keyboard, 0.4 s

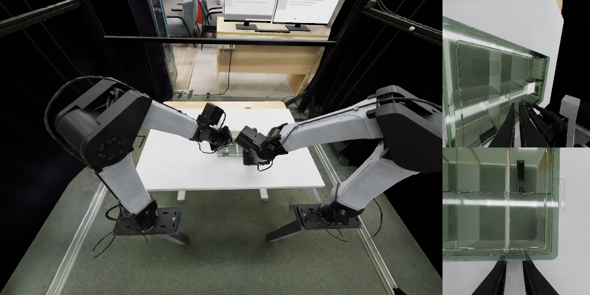R 147 550 351, -1 91 41, 100 -1 4, 26. L 56 508 408, 63 72 29, 73 -68 10, 8. Camera 571, 2 80 60, 100 -2 0

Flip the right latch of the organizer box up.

R> a3 r15 w33 i10 e4 j1 z17
